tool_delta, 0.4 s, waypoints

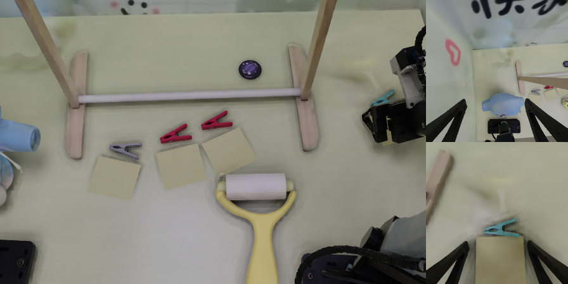R 313 685 381, -19 80 57, 96 2 28, 93. L -420 381 394, 2 87 49, 100 1 -5, 93. Camera 703, -1 90 43, 100 1 0

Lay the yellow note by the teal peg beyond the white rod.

R495499506500501499500
